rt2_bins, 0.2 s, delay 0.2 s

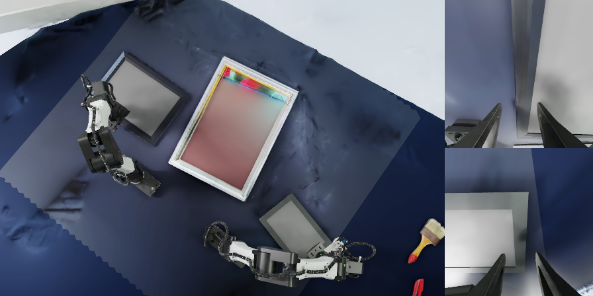R 180 -526 46, 0 1 -100, -25 -97 -1, 46. L 134 423 38, -2 -2 -100, 100 4 -2, 55. Camera 116 -121 1474, 13 10 -99, 60 -80 0

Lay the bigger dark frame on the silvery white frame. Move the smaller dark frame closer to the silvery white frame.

0 128 128 125 128 128 128 131 127 127 125 129 127 129 105
